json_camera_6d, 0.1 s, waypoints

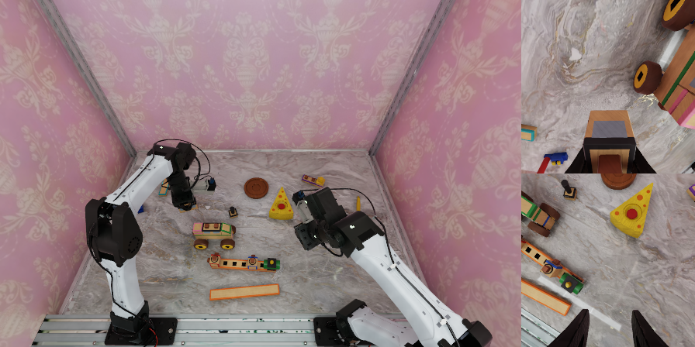R 128 170 732, -24 23 95, 87 -38 31, 42. L -261 110 883, 1 66 75, 31 72 -63, 31. Camera 872, -1 -64 -77
{"right": {"position": [0.128, 0.170, 0.732], "rotation": [-0.432, -0.896, 0.106, 0.870, -0.384, 0.308], "gripper": 0.042}, "left": {"position": [-0.261, 0.110, 0.883], "rotation": [0.952, -0.235, 0.197, 0.307, 0.717, -0.626], "gripper": 0.031}}

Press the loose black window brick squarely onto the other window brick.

{"right": {"position": [0.128, 0.170, 0.732], "rotation": [-0.430, -0.896, 0.114, 0.872, -0.379, 0.311], "gripper": 0.043}, "left": {"position": [-0.235, 0.104, 0.833], "rotation": [0.979, -0.163, 0.125, 0.205, 0.755, -0.623], "gripper": 0.021}}
